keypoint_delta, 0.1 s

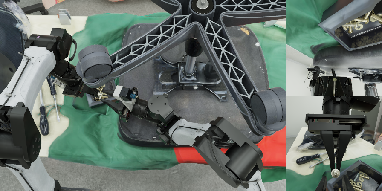R -116 777 267, -94 1 33, 33 0 94, 26. L -152 784 281, 53 82 -20, 33 2 94, 5. Camera 909, 0 94 33, 100 0 0

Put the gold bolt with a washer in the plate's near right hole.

R493501503502500507500500498 L500500500498500496502500504
